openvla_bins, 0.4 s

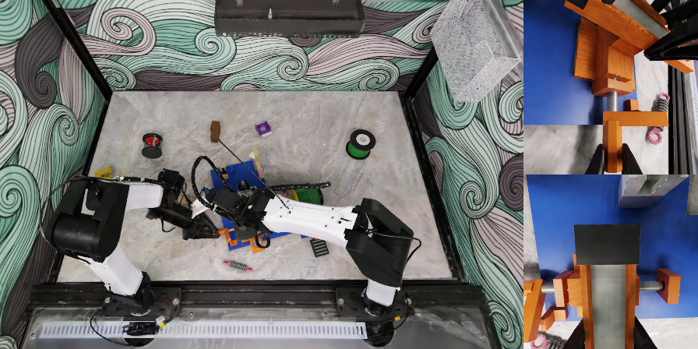R -27 145 859, -6 25 97, 96 -24 12, 34. L -135 169 887, 77 48 42, 22 41 -89, 16. Camera 890, 1 -48 -88

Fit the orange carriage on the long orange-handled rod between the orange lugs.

128 128 128 128 128 128 0 135 127 129 128 128 128 0
